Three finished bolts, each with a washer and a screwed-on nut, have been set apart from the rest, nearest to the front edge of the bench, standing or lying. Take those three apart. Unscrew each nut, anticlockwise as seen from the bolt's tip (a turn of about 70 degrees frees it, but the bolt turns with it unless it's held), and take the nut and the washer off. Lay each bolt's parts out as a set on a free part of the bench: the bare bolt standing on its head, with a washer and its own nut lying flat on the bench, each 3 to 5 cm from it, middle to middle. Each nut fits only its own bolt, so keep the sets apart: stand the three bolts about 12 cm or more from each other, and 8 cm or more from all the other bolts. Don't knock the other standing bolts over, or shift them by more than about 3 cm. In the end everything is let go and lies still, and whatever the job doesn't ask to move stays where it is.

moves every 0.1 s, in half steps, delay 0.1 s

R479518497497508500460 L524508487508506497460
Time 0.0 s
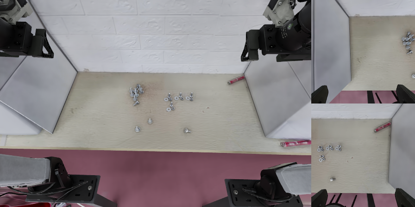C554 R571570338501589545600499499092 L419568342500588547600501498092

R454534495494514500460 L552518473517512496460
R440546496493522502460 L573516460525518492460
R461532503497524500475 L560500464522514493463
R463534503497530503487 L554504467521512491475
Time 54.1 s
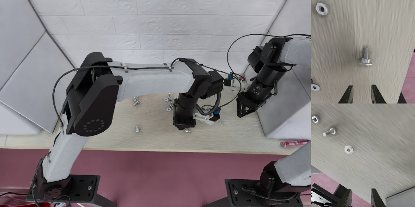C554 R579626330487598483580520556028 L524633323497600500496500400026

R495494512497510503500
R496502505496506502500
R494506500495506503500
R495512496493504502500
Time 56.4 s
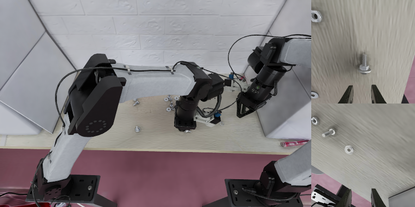C554 R579626329486597482582521554028 L526636323499600500491499400026

L505522488496508499500
L505518491498506499500
L501518496
L496518499502504501500
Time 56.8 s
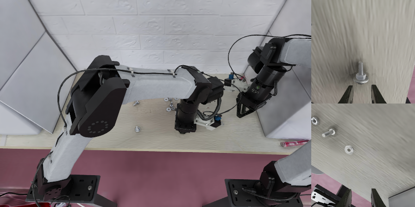C554 R579626329486597482582521554028 L527638322500600499488499401026

L493516502
L493512502
L496508502
L496508502
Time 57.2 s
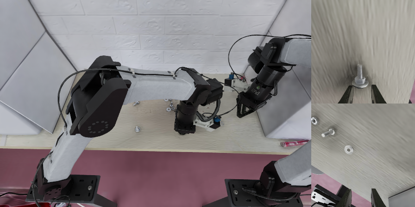C554 R579626329486597482582521554028 L527640322499600499487499401026

L496508502
L496506502
L496506502
L496506502
L496506502
L496506502
L496506502
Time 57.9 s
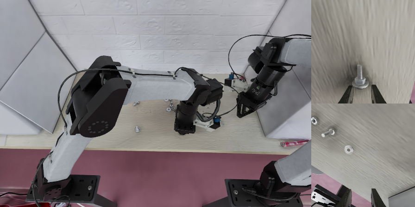C554 R579626329486597482582521554028 L527640322500600499487499401026

L497504503
L497502503
L497502503
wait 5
L500498503502498501490
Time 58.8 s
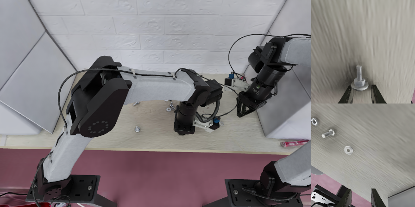C554 R579626329486598483582521554028 L526641322499600499486499401026

L500498503502498501490
L500498503500498500495
L502498501
hold
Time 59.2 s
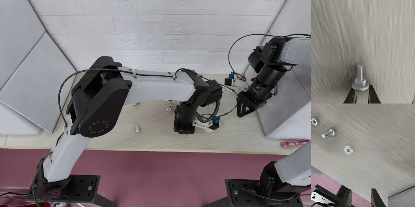C554 R579626329486598482582521554028 L526641322499600500486499401017

hold
L517488501500500497500
L531478503501502496500
L533478505502502494500
L526480501502502494500
L514488496
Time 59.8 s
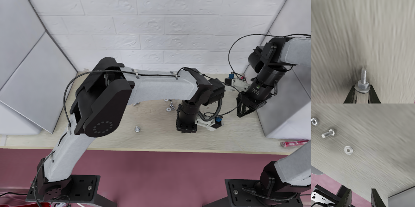C554 R579626329486598482582521554028 L528640323499600500486500401017

L507494495
L502498494498500499500
L497504495
L497504495
L498502493
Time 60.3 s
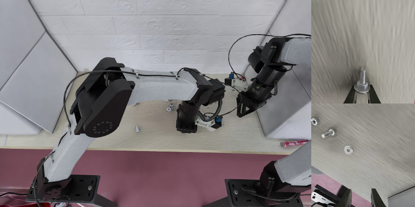C554 R579626329486598482582521554028 L528641323499600500486500401017

L500498494
L500498494
L500498494
L500498494
L500498494
L500498494
L500498494
L500498494
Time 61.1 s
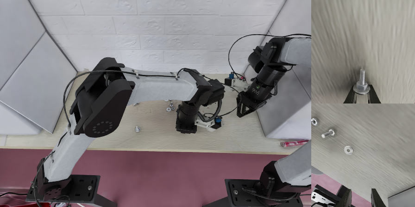C554 R579626329486598482582521554028 L528641323499600500486500401017

L500498494
L500498494
L501498496
L501498496
L501498496499500502484
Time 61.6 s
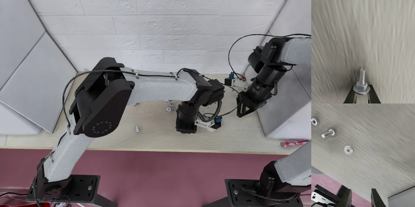C554 R579626329486598482582521554028 L528641323499600500486500401017

L501498496499500502484
L503498497499500502492
L503498497500500500492
L503498497498500499492
